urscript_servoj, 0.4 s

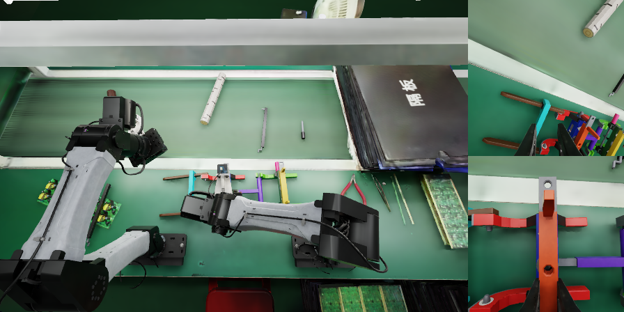R joints 77 103 67 -47 29 73, 154 40 74, 49 -1 -87, 4 -100 3, 18. L joints 0 72 63 -62 11 -31, 268 239 179, 32 -19 -93, 44 -84 32, 23. Camera 3 5 773, 38 2 -92, 1 -100 -2
servoj([1.3485, 1.7945, 1.1655, -0.8266, 0.5009, 1.2678]) # right
rq_move(207) # right
servoj([0.0015, 1.2528, 1.0971, -1.0832, 0.1928, -0.5435]) # left
rq_move(192) # left

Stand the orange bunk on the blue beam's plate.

servoj([1.3459, 1.7960, 1.1408, -0.7936, 0.4984, 1.2655]) # right
rq_move(255) # right
rq_move(190) # left
